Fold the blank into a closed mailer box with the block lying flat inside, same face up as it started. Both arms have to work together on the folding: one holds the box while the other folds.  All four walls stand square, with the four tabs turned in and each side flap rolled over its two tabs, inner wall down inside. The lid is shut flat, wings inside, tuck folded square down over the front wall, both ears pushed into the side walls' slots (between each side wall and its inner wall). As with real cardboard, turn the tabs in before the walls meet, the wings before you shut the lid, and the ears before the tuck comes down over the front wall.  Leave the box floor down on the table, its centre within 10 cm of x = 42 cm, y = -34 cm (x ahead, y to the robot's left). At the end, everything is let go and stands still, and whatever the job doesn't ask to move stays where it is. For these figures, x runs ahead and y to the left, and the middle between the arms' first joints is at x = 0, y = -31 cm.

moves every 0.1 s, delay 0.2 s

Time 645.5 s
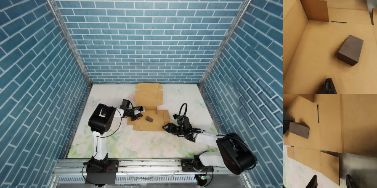C550 R548719341439567543572569495041 L504720370579558518517506402000

R499504500 L488535491493496511500
R500504498 L488535491493496511500
R501505496497500501500 L488535491493496511500
R501505496497500500500 L488535491493496511500
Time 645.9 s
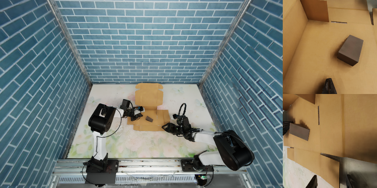C550 R548720342438566544572570496041 L504720370579558518517506402000

R502505496497500500500 L488535491493496511500
R502505495496500500500 L488535491493496511500
R502505495496500500500 L488535491493496511500
R502505495496500500500 L488535491493496511500
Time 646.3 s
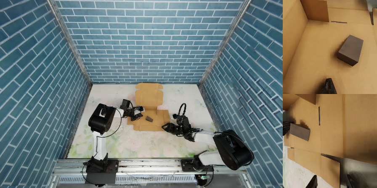C550 R548720343438565544571570497041 L504720370579558518517506402000

R502505495496500500500 L488535491493496511500
R502505495496500500500 L488535491493496511500
R502505495497500500500 L488535491493496511500
R501505495497500500500 L488535491493496511500
R501505496497500499500 L488535491493496511500
R501505496497500499500 L488535491493496511500
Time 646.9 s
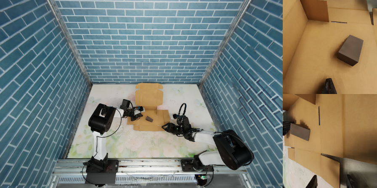C550 R548720343438565543571570496041 L504720370579558518517506402000

R501505496497500499500 L488535491493496511500
R501505496497500499500 L488535491493496511500
R501504496497500499500 L488535491493496511500
R501504496 L488535491493496511500
R498503496 L488534491493496511500
R494502496 L488535491493496511500
R491501496 L488535491493496511500
R489500497497501499500 L488535491493496511500
R492500499 L488534491493496511500
R493500500 L488535491493496511500
R492499501 L488535491493496511500
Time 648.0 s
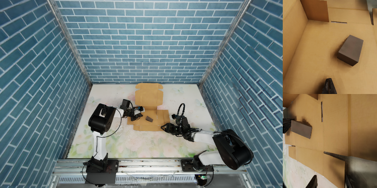C550 R545720341437566541571570496041 L504720370579558518517506402000

R492498501 L488535491493496511500
R491498501 L488535491493496511500
R491497502 L488535491493496511500
R491497502 L488535491493496511500
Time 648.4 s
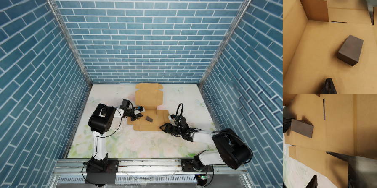C550 R543720341438566541571570495041 L504720370579558518517506402000

R493497503 L488535491493496511500
R496497503 L488535491493496511500
R497497503 L488535491493496511500
R497497503 L488535491493496511500
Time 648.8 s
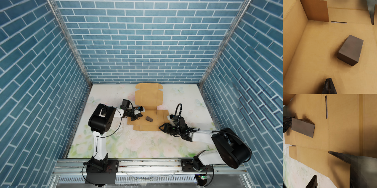C550 R542720341438567541571570495041 L504720370579558518517506402000

R497497503 L488535491493497511500
R497497503 L488535491493496511500
R497497503 L488535491493496511500
R497497503 L488535491493496511500
R498497503 L488535491493496511500
R498497502 L488535491493496511500
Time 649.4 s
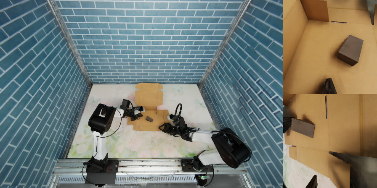C550 R541720341438567541572570494041 L504720370579558518517506402000

R500494502501500501460 L488535491493496511500
R501492502501500501460 L488535491493496511500
R500490503502500501481 L488535491493496511500
R502493503 L488535490493496511500
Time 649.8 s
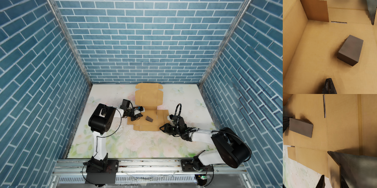C550 R541719341438567540572570494003 L504720371579558518517507402000

R502493503 L488535490493496511500
R502493503 L488535490493496511500
R501492505496501497498 L488535490493496511500
R501491506490500493498 L488535490493496511500
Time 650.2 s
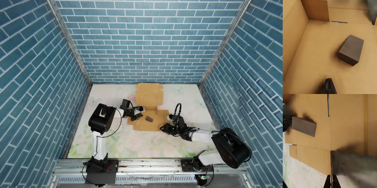C550 R541719341438568539572569494003 L504720371579558518517507402000

R501490508485499490498 L488535490493496511500
R500491508483499489498 L488535490493496511500
R500492508483498490498 L488535490493496511500
R500492508483498490498 L487535490493496511500
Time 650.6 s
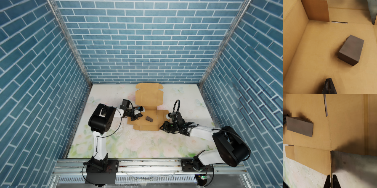C550 R540717341444579527578561484003 L504720371579558518517507402000

R501493508482497493498 L487535489492496511500
R501494509480498495498 L487535489492496511500
R502495509480498497498 L488535489492497511500
R502495509480498498498 L488535489492497511500
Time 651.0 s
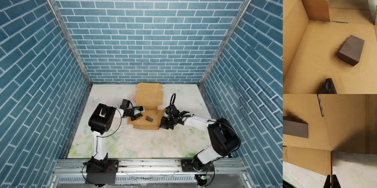C550 R540714343453588507584548474003 L504720371579558519518507402000

R502497508487499499498 L488535489492497511500
R502497508487499499498 L488535488492497511500
R501497509485499499498 L488535488492497511500
R502497508488499499498 L489535488492497511500
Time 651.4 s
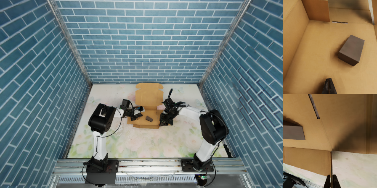C550 R540713344456589489586539468003 L504720371579558519518507402000

R502498506493500500498 L488535489492497511500
R502499504 L488535489492497511500
R502499506 L488535489492496511500
R502499506 L489535488492497511500
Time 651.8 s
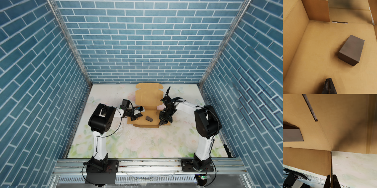C550 R540712345457588479587534465003 L504720371579558519518507402000

R502500505 L488535488492497511500
R502500506 L488535489492496511500
R502500506 L488535489492496511500
R502500505 L488535489492497511500
R502499506 L488535489492496511500
R502499506 L488535489492496511500
R502500506 L488535489492497511500
R502500505 L488535489492496511500
R502500505 L488535489492496511500
R502499506 L488535489492497511500
R502500506 L488535489492496511500
R502500505 L488535489492497511500
R502500506 L488535489492497511500
R502500505 L488535489492496511500
R502500506 L489535488492497511500
R502499506 L488535488492497511500
R502500506 L488535489492496511500
R502500505 L488535489492496511500
R502499506 L488535489492497511500
R502500506 L488535489492496511500
R502500506 L488535489492496511500
R501499504501501501540 L488535489492497511500
R501498503501501501540 L487535489492496511500
R501497502500501501540 L488535489492496511500
R501497501500500500540 L488535489492497511500
R501495500503503502540 L488535489492497511500
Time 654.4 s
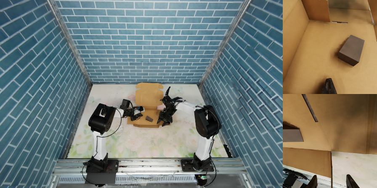C550 R540712345458588479588534465048 L504720371579558519518507402000

R500494499505505504525 L488535489492496511500
R501493498510509508509 L489535488492497511500
R500487499515512512500 L488535489492497511500
R497482504519514515500 L488535489492496511500
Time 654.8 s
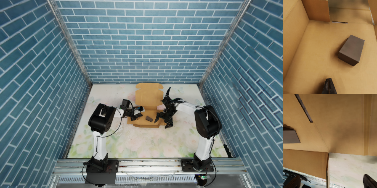C550 R541714343457588481587534463091 L504720371579558519518507402000

R494480510521516517500 L488535489492496511500
R493481513522517518500 L488535488492497511500
R493482513522517519500 L488535489492496511500
R493480514522516519500 L488535489492496511500
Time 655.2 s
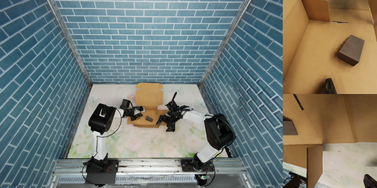C550 R542713339447585503576549457091 L504720371579558519518507402000

R492478516523516519500 L488535489492497511500
R492477517524516519500 L488535489492496511500
R493476516524516518500 L488535489492496511500
R494475516525516518500 L488535489492497511500
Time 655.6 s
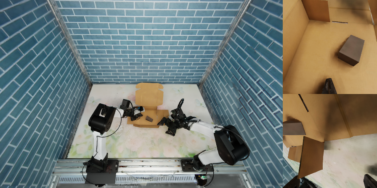C550 R542713338439576523563563455091 L504720371579558519518507402000

R494472516525516518500 L488535489492496511500
R494473518521512515500 L488535489492496511500
R494473519516508511500 L488535489492497511500
R494474519513505508500 L488535489492496511500
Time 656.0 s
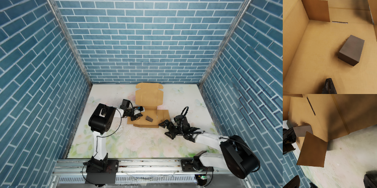C550 R541713338436563543548577458091 L504720371579558519518507402000

R495478514510503506500 L488535489492496511500
R496482509508501505500 L488535489492497511500
R497484508508500504500 L488535489492496511500
R497485507508500504500 L488535489492496511500
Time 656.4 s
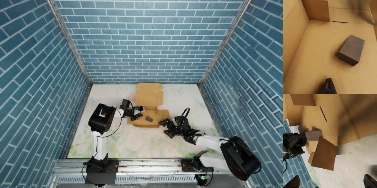C550 R540711340436560547545580460091 L504720371579558519518507402000

R497485507507500504500 L488535489492497511500
R497486506507500503500 L488535489492496511500
R497486506507500503500 L488535489492496511500
R497486506507500503500 L488535489492497511500
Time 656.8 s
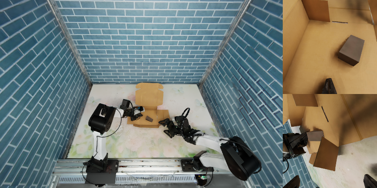C550 R540711341435559548544580460091 L504720371579558519518507402000

R497486506507500504500 L487535489492496511500
R497486506507500504500 L488535489492496511500
R497486505507500504500 L488535488492497511500
R498487505506500503500 L488535489492497511500
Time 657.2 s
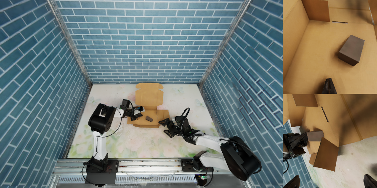C550 R540710341436559548544580460091 L504720371579558519518507402000

R498487505506500503500 L488535489492496511500
R498487505506500503500 L488535488492497511500
R498487504506500503500 L488535488492497511500
R498487505506500503500 L488535489492496511500
R498488504506500503500 L488535488492497511500
R498488504506500503500 L488535488492497511500
R498488504506500503500 L488535489492496511500
R498487504506500503500 L488535488492497511500
R498487504506499503500 L488535488492497511500
R498489504506499503500 L488535489492496511500
R498491504505499502500 L488535488492497511500
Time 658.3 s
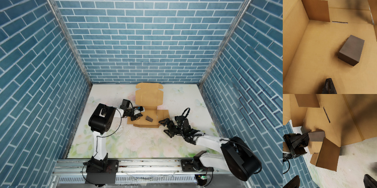C550 R540709341435558549544581461091 L504720371579558519518507402000

R498491504505500502500 L488535488492497511500
R498492503504500502500 L488535489492496511500
R498492503504499502500 L488535488492497511500
R488494503504500502500 L488535489492497511500
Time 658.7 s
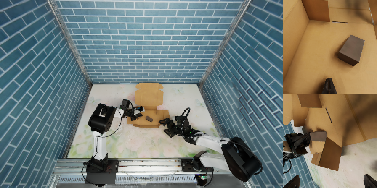C550 R540709341435558550543582462091 L504720371579558519518507402000

R478496502504501502500 L488535489492496511500
R471497503504501502500 L488535488492497511500
R470495508505503503500 L488535488492497511500
R472488515506505504500 L488535489492497511500
R471482519507505505500 L489535488492497511500
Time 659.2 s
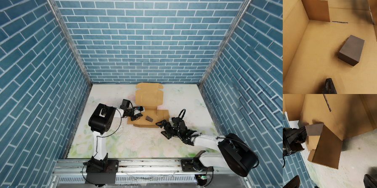C550 R533713338435561546547580461091 L504720371579558519518507402000

R479475524507505505500 L489535488492497511500
R486473526506504505500 L488535488492497511500
R494473525505503504500 L488535489492496511500
R498478523503502502500 L488535489492496511500
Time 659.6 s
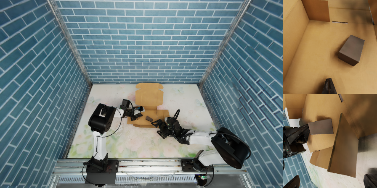C550 R526710342435557550544582463091 L504720371579558519518507402000

R501485519 L488535488492497511500
R501487517 L488535489492496511500
R500490514 L488535489492496511500
R499491513 L488535489492496511500
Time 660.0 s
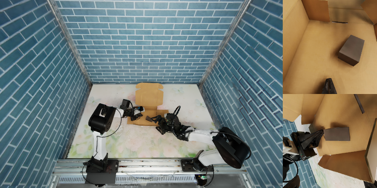C550 R525705347436556552542583462091 L504720371579558519518507402000

R499491514503498501500 L488535489492496511500
R499489515503498501500 L488535489492496511500
R499489513504498501500 L488535489492496511500
R498490510504498501500 L487535489492496511500
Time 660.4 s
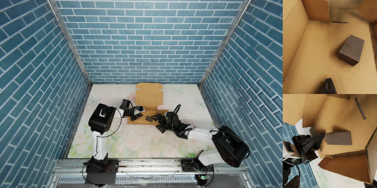C550 R526705350436557552542582461091 L504720371579558519518507402000

R498491507504498501500 L487535489492496511500
R498491507504498501500 L488535489492496511500
R498491507504499501500 L488535488492497511500
R498491507504499501500 L488535489492496511500
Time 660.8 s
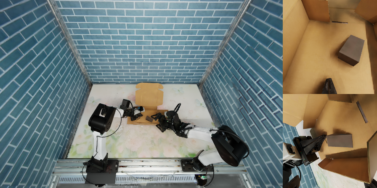C550 R526705350436557551543582461091 L504720371579558519518507402000

R498491507504499502500 L488535489492496511500
R497491507503499502500 L488535489492496511500
R497491507503499502500 L488535489492496511500
R498491507504499502500 L488535489492496511500
R498491507504499501500 L488535489492496511500
R498491507504499501500 L487535489492496511500
R498491507504499502500 L487535489492496511500
R497491507504498502500 L488535489492496511500
R497491507503498502500 L488535489492496511500
R498490507504499502500 L488535489492496511500
R498490507504499502500 L488535489492496511500
R498490507504499502500 L488535489492496511500
R498490507504499502500 L488535489492496511500
R498490507504499502500 L487535489492496511500
R498490507504499502500 L487535489492496511500
R498490507504499501500 L488535489492496511500
R497491507504499501500 L488535489492496511500
R497492505503499501500 L488535489492496511500
R498495503 L487535489492496511500
R499497502 L488535489492496511500
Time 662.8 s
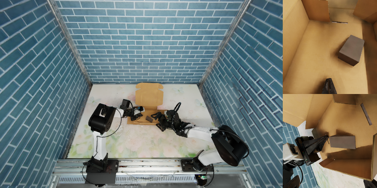C550 R525704351436556552542583463091 L504720371579558519518507402000

R499497502 L488535489492496511500
R499497504 L488535489492496511500
R499497506 L487535489492496511500
R499497506 L488535489492496511500
R499497505 L488535489492496511500
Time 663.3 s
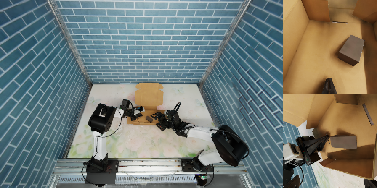C550 R525703352435556552542583463091 L504720371579558519518507402000

R499498503 L488535489492496511500
R499498502 L487535489492496511500
R502499494501496501500 L488535489492496511500
R505501486502492502500 L488535489492496511500
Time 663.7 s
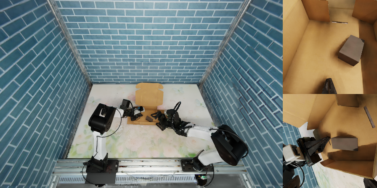C550 R525703352435556552542583464091 L504720371579558519518507402000

R512503483502492502500 L488535489492496511500
R518504482502492502500 L488535489492496511500
R521502491502494502500 L488535489492496511500
R522501499502495502500 L488535489492496511500
